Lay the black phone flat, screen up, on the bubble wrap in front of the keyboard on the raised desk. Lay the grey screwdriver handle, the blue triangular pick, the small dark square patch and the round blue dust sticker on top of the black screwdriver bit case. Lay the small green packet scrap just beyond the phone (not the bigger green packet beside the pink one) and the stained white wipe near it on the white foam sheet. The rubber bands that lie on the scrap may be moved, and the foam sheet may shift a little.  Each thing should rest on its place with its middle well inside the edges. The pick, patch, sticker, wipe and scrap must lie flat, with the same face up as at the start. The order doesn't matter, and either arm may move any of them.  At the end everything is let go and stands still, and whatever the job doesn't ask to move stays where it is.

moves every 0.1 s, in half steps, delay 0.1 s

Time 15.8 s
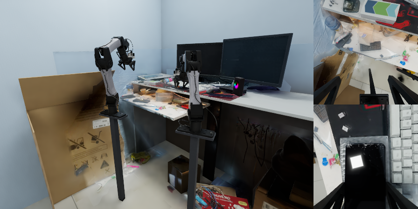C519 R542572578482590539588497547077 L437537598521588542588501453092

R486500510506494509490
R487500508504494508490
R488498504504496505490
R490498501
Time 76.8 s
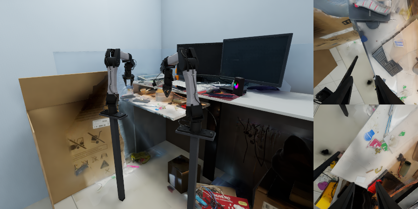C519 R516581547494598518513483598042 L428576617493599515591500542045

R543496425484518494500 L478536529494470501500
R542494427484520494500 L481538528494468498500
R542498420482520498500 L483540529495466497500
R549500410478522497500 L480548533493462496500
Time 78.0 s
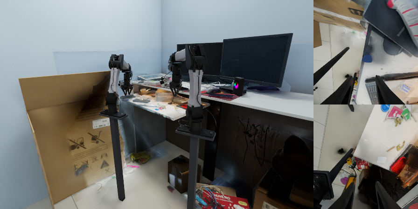C519 R529575526497600506535495593042 L422601629497600502556500583044

R502512482491502499500 L497544501491472492500
R502508487493502500500 L495542497490476493500
R500504493 L496536492491482496500
R499504497 L495534489491488496500
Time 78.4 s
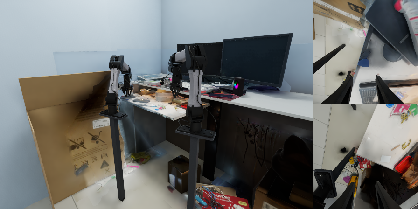C519 R529576523497600502537499593042 L422605631500600502546498589044

L496536488491492499500
L494542484488494499500
L495546479488494499500
L493542478486496500500
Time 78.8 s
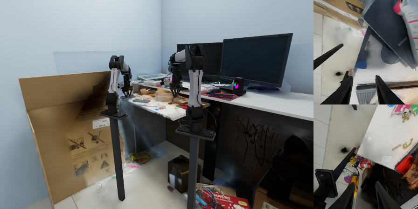C519 R529576523497600502537499593042 L422606632501600504545496589044

L493536478487496498500
L493530481488496499500
L493526481488496499500
L493526478488496499500
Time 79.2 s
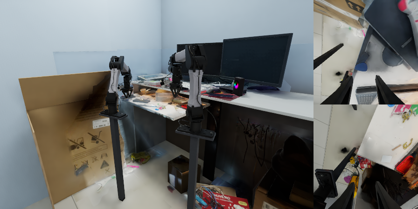C519 R529576523497600502537499593042 L422608632501600504545496589044

L493526478487496501500
L495524479488496499500
L497516483490498501500
L499506487493498500500
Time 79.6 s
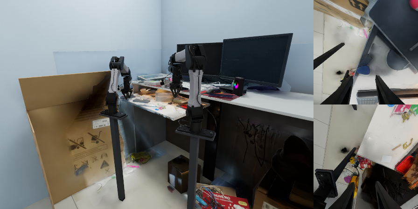C519 R529576523497600502537499593042 L421611631501600500543499590044

L499500490
L498498492
L500498493
L499498494
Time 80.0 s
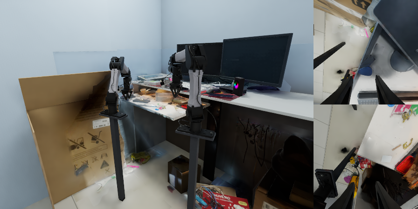C519 R529576523497600502537499593042 L421611630501600499543501590044

hold
hold
hold
hold
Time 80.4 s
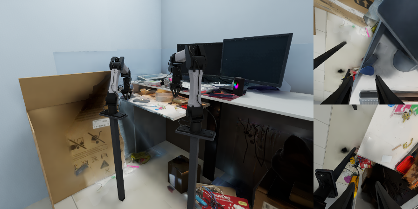C519 R529577523497600502537500593042 L421611629501600498543502590044

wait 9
L501502506
L499506509503498499500
L500512507
L499514509
L502516508
L502520508
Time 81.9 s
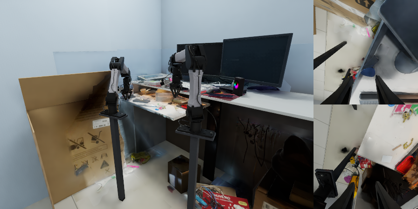C519 R529577523497600502537500593042 L421612629501600497542502591044

L502522508
L501524506
L502522504
L502520501
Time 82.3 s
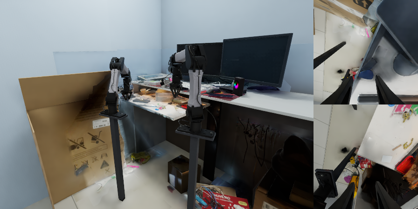C519 R529577523497600502537500593042 L421613630501600498542502591044

L502516501
L500514500
L500514500
L501514498
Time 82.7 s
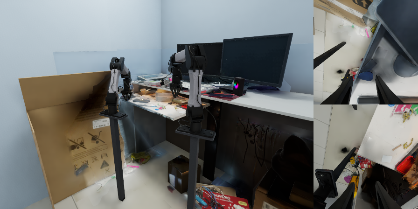C519 R529577523497600502537500593042 L421614630501600498542501591044

L500512500
L502510501
L500510500500498500495
L500510500500498500495
L501510498500500500492
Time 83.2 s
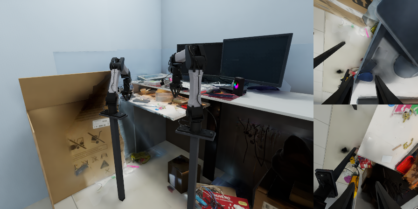C519 R529577523497600502537500593042 L421614631502600499542500591040

L499510497499500502492
L499510494499500502492
L498508492496500502492
L498508489496500502492
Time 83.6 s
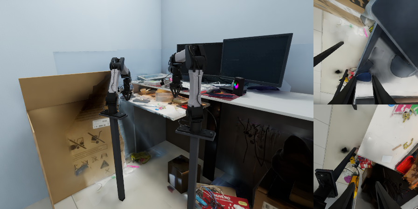C519 R529577523497600502537500593042 L421614631503600500541499591028

L498508489496500502492
L498508489496500502492
L498510489496500502495
L498508489496500502495
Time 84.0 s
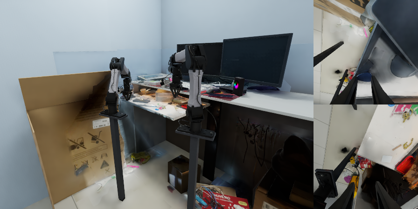C519 R529577523497600502537500593042 L421614631503600500541499591027

L498496489496500502506
L498484489
L498468489
L498450489
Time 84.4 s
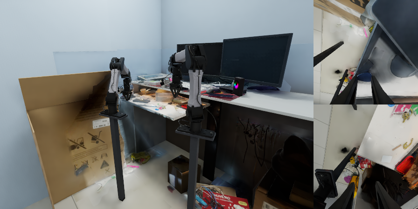C519 R529577523497600502537500593042 L421614631503600500541499591027

L498450489
L499452494
L499456502
L499458504
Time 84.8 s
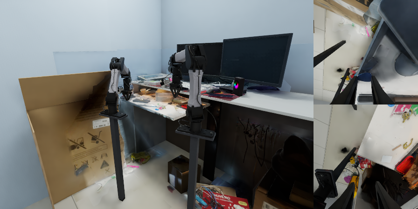C519 R529577523497600502537500593042 L421613629502600497541502591027

L498458506
L500458507
L498462506
L498470503
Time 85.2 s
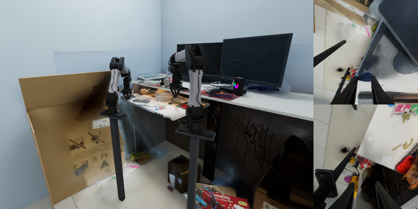C519 R529577523497600502537500593042 L421611630502600496541502591027

L499474502
L499482504
L499492504
hold
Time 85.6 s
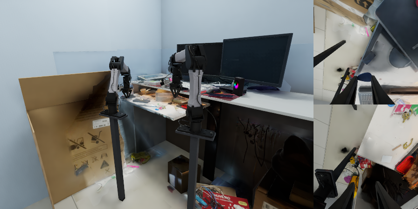C519 R529577523497600502537500593042 L421608630503600498541501591027

hold
hold
hold
hold
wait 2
